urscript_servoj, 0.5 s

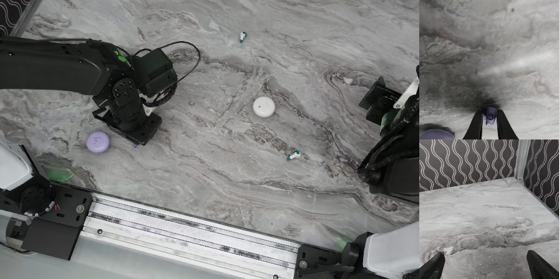R joints -3 90 15 57 6 7, 368 -349 95, 93 -18 -31, -21 -97 -8, 90. L joints -41 89 44 -44 1 -22, 176 158 15, -1 1 -100, -29 -96 0, 15. Camera -97 -71 723, 39 10 -91, 24 -97 -1
servoj([-0.0496, 1.5645, 0.2591, 0.9898, 0.1118, 0.1220]) # right
rq_move(0) # right
servoj([-0.7112, 1.5554, 0.7612, -0.7745, 0.0158, -0.3824]) # left
rq_move(212) # left

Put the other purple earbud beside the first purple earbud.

servoj([-0.6207, 1.4750, 0.8684, -0.9580, 0.0130, -0.3686]) # left
rq_move(222) # left
